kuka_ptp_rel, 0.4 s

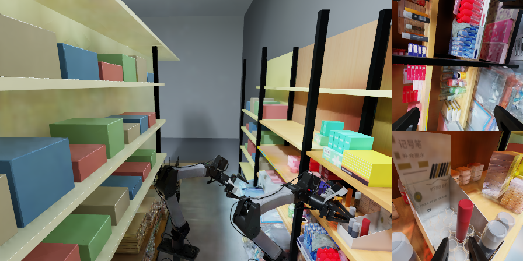R joints -45 49 55 -32 67 20, 43 -486 72, -39 -90 -18, -92 39 6, 25. L joints -32 72 66 -31 47 103, 224 -53 15, 7 -90 -43, -31 39 -87, 92. Camera -841 -213 574, 91 37 -21, 38 -93 0

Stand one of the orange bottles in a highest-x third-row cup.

R: PTP_REL {A1 0.57, A2 -6.33, A3 -4.29, A4 3.48, A5 -7.85, A6 -7.12}
R: GRIP(24.4)
L: GRIP(91.6)
